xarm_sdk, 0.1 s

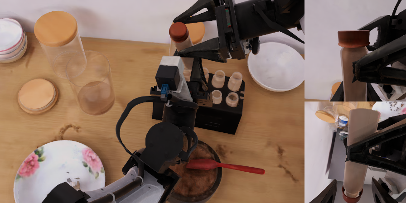R 400 -62 349, 12 91 -38, -98 4 -21, 54. L 408 -76 290, 90 -29 32, -38 -89 25, 29. Camera 41 42 799, 48 -7 -88, -14 -99 0
right.set_servo_cartesian([400.4, -61.9, 349.3, -151.5, 64.1, -66.6])
right.set_gripper_position(496)
left.set_servo_cartesian([408.1, -76.2, 290.5, 38.4, -65.9, 121.1])
left.set_gripper_position(271)

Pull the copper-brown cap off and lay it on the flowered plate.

right.set_servo_cartesian([400.2, -70.0, 371.3, -158.1, 74.1, -73.9])
right.set_gripper_position(498)
left.set_servo_cartesian([410.0, -93.0, 307.0, 43.1, -60.5, 117.2])
left.set_gripper_position(129)
